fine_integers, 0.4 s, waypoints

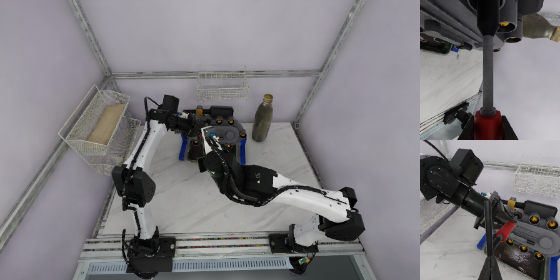R 245 67 419, 92 34 -22, 35 -94 1, 0. L 412 73 314, 18 -83 -52, 33 -45 83, 24. Camera -118 58 881, 64 -1 -77, -2 -100 0
24541,6743,41949,-22633,-4210,-18150,0,41243,7291,31389,20698,4673,-80,2393

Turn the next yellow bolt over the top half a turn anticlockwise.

25716,6208,42204,-22583,-4204,-18142,0,42007,7185,30961,20700,4677,-69,0
